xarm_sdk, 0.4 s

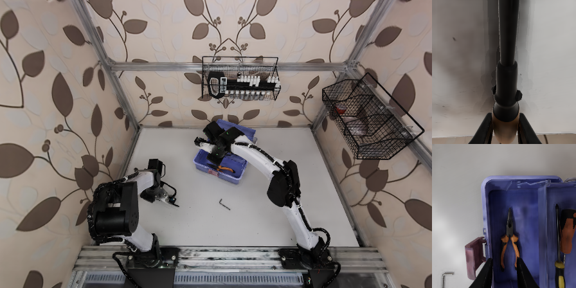R 396 65 146, 30 25 -92, 87 -46 15, 26. L 264 368 22, 12 32 -94, -94 35 0, 26. Camera -127 45 885, 64 1 -77, 1 -100 -1
right.set_servo_cartesian([396.5, 65.1, 145.5, 170.5, -20.8, 65.4])
right.set_gripper_position(238)
left.set_servo_cartesian([264.3, 367.6, 22.0, 180.0, 20.0, -110.6])
left.set_gripper_position(240)

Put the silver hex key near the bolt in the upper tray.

right.set_servo_cartesian([319.1, 42.4, 146.2, 176.7, -18.7, 59.9])
right.set_gripper_position(267)
left.set_servo_cartesian([265.4, 367.4, 65.2, 181.0, 20.8, -110.5])
left.set_gripper_position(140)
